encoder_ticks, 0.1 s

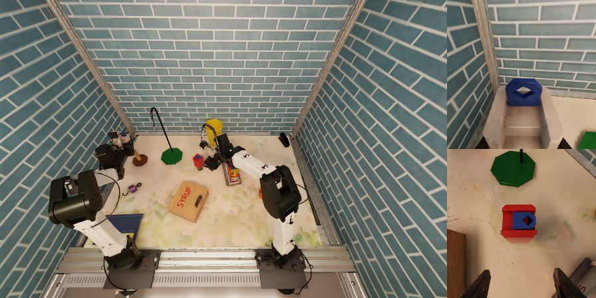R joints 31 115 89 -23 -19 -21, 427 14 126, 36 59 -72, 85 -52 0, 69. L joints 21 109 58 42 15 2, 517 460 181, 98 11 -15, 11 -99 0, 46. Camera -58 -60 801, 64 -1 -77, -1 -100 1
2404,3361,3060,1782,1836,1813,69,2291,3288,2704,2528,2219,2074,46

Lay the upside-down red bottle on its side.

2408,3364,3071,1806,1820,1818,68,2291,3288,2704,2528,2219,2074,35
